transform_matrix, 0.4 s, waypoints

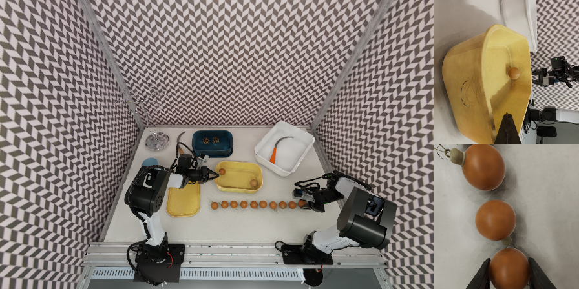R 209 -346 27, 8 39 -92, 99 -17 1, 36. L 336 74 76, 16 -93 -32, -17 -34 92, 0. Camera -111 64 882, 63 1 -78, 1 -100 0
right matrix: 0.151 0.985 0.081 0.209 0.903 -0.171 0.394 -0.346 0.402 0.013 -0.916 0.027; gripper: 0.036
left matrix: 0.972 -0.171 0.163 0.336 0.097 -0.341 -0.935 0.074 0.215 0.924 -0.315 0.076; gripper: 0.000

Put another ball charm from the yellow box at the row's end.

right matrix: 0.156 0.985 0.067 0.206 0.902 -0.170 0.396 -0.345 0.401 -0.001 -0.916 0.028; gripper: 0.031
left matrix: 0.977 -0.133 0.166 0.333 0.107 -0.368 -0.924 0.077 0.184 0.920 -0.345 0.067
